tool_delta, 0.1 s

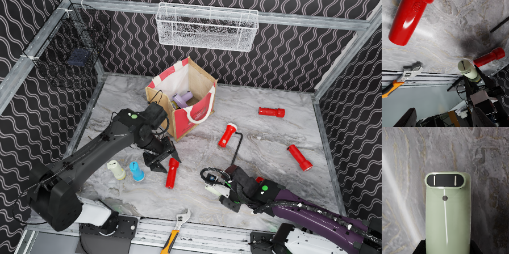R 141 812 216, -31 91 26, 45 -10 89, 41. L -49 702 284, 52 83 -22, 80 -37 47, 58. Camera 884, 2 85 53, 100 -2 0

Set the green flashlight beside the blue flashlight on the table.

R537505481488515502471 L486523504495488484501
